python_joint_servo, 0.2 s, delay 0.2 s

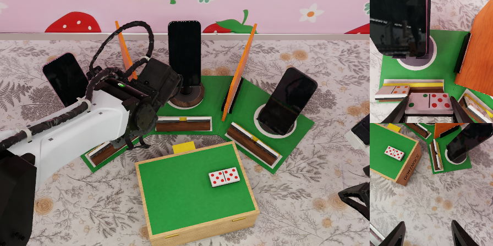R joints -5 60 60 -65 -24 -40, 232 -260 216, 43 37 -82, 64 -77 -1, 62. L joints -32 120 90 -43 -32 -67, 432 142 83, 48 31 -82, 63 -78 7, 53. Camera 6 7 759, 53 0 -85, 0 -100 0
right.servo_j([-0.092, 1.041, 1.041, -1.129, -0.415, -0.700])
right.gripper.move(0.062)
left.servo_j([-0.562, 2.095, 1.564, -0.748, -0.551, -1.169])
left.gripper.move(0.053)

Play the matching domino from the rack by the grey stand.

right.servo_j([0.032, 1.070, 1.052, -1.126, -0.401, -0.639])
right.gripper.move(0.061)
left.servo_j([-0.692, 1.771, 1.247, -0.630, -0.703, -1.053])
left.gripper.move(0.043)
